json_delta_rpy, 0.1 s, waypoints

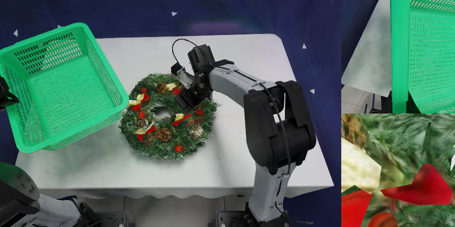R 408 -63 34, 23 25 -94, 70 -72 -2, 90. L 280 397 247, 33 -10 -94, 48 -84 26, 15. Camera -4 3 747, 44 0 -90, 0 -100 0

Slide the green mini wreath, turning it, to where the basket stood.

{"right": {"position": {"x": -25.3, "y": -73.4, "z": -2.7}, "rotation": {"roll": -3.4, "pitch": -0.2, "yaw": -11.6}, "grip": 0.91}, "left": {"position": {"x": 0.0, "y": -0.1, "z": 0.5}, "rotation": {"roll": 0.2, "pitch": 0.0, "yaw": -0.3}, "grip": 0.00}}
